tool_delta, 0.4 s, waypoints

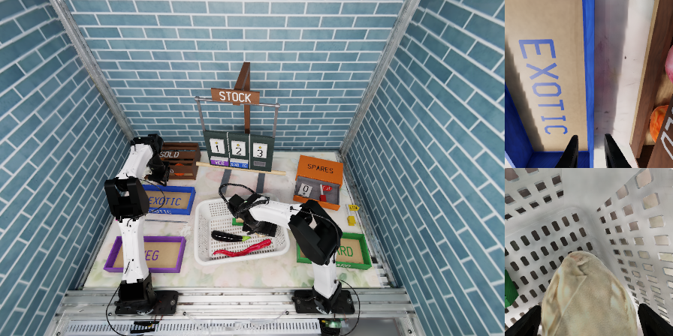R 49 852 385, 27 94 19, 94 -21 -28, 90. L -402 813 598, 1 100 1, 5 -1 100, 26. Camera 893, 0 76 64, 100 -1 0

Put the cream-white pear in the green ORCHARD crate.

R505495503502502499501 L500500500500500500501
